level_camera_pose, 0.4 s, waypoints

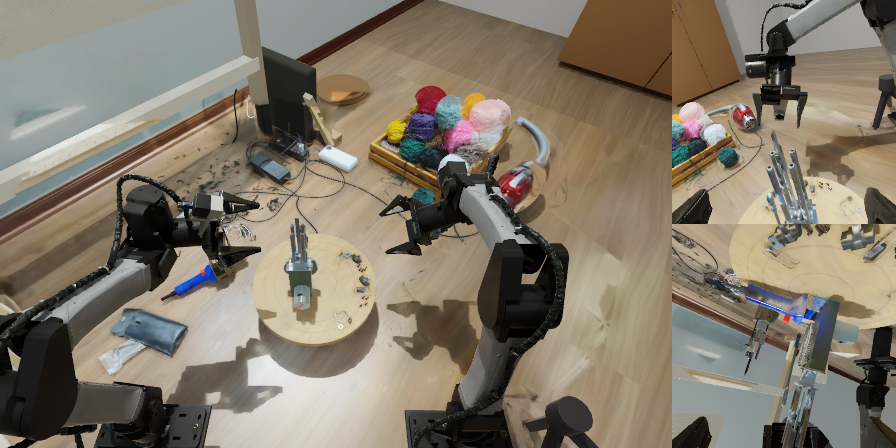R 141 649 498, -79 61 8, 12 28 -95, 92. L -143 539 420, 99 2 14, 13 22 -97, 93. Camera 838, 2 78 62, 100 -3 0
R535662374421561508512528405092 L464635355599502514513522403093

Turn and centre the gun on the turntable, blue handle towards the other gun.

R535662375421560507511527404093 L464648359597511522522499402093
